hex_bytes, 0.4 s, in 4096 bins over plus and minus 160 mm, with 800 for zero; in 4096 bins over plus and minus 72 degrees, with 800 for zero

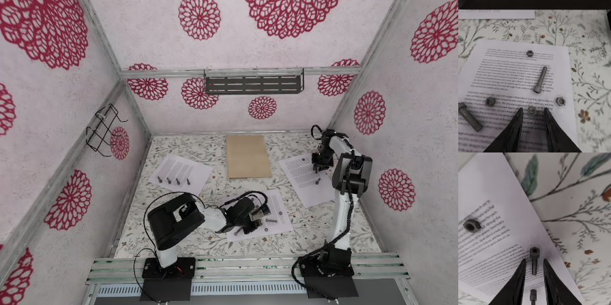R 466 865 589, 0 100 2, 97 0 -24, 27. L 122 864 307, 69 70 19, 27 0 -96, 33. Camera 880, -1 77 63, 100 1 0

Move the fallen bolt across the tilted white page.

7FE7FD8097FF7F57FEFFF8037FB801800800800FFF
